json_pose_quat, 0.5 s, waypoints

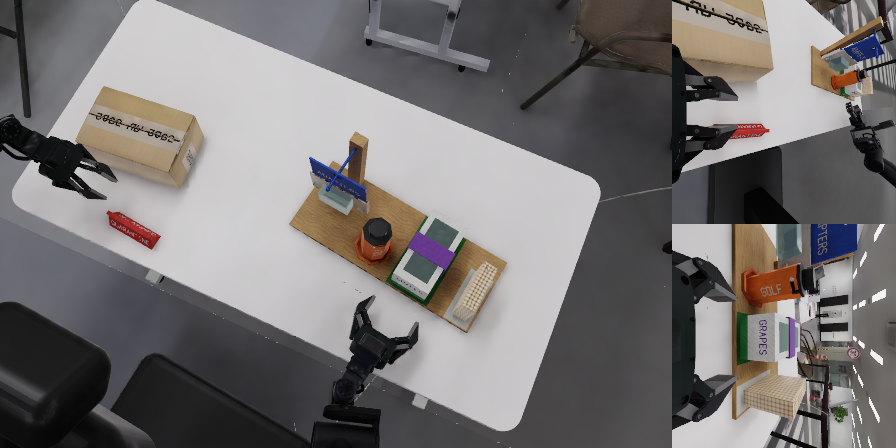R 453 -305 46, 96 -5 -27, -5 -100 0, 93. L 372 326 119, 9 -68 -72, -100 -4 -9, 33. Camera 188 -314 1340, 27 15 -95, 49 -87 0
{"right": {"position": [0.453, -0.305, 0.046], "rotation": [0.015, 0.795, -0.023, 0.606], "gripper": 0.093}, "left": {"position": [0.372, 0.326, 0.119], "rotation": [0.227, 0.658, -0.655, 0.294], "gripper": 0.033}}

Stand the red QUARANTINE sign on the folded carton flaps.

{"right": {"position": [0.454, -0.305, 0.046], "gripper": 0.094}, "left": {"position": [0.338, 0.328, 0.098], "rotation": [0.292, 0.641, -0.648, 0.288], "gripper": 0.034}}
